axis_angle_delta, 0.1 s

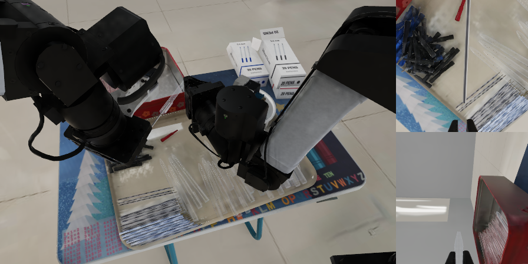R 361 17 114, 93 36 -4, -2 -4 -100, 9. L 193 126 116, 24 -12 -96, -49 -87 -1, 10. Camera -72 42 491, 63 -7 -78, -7 -100 4

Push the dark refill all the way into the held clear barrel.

right position: 0.0 0.0 0.0; rotation: -0.65 0.37 0.66 0.1; gripper: 0.0
left position: -0.2 -0.3 -0.1; rotation: -0.53 -0.84 0.09 4.8; gripper: 0.7
